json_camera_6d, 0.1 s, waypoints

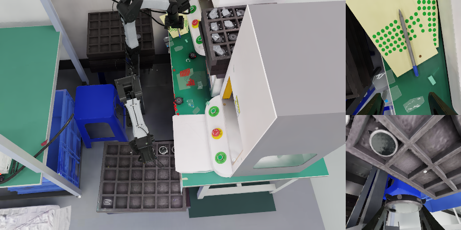R -179 147 1442, -26 16 95, -72 63 -30, 45. L 13 -520 1674, 8 21 97, 99 4 -10, 65. Camera 1353, 0 -44 -90
{"right": {"position": [-0.179, 0.147, 1.442], "rotation": [0.647, 0.760, 0.052, -0.716, 0.630, -0.299], "gripper": 0.045}, "left": {"position": [0.013, -0.520, 1.674], "rotation": [0.060, -0.977, 0.205, 0.995, 0.041, -0.095], "gripper": 0.065}}

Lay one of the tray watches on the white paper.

{"right": {"position": [-0.150, 0.126, 1.410], "rotation": [0.667, 0.744, 0.037, -0.701, 0.644, -0.306], "gripper": 0.039}, "left": {"position": [0.009, -0.493, 1.666], "rotation": [0.080, -0.988, 0.133, 0.993, 0.068, -0.094], "gripper": 0.066}}
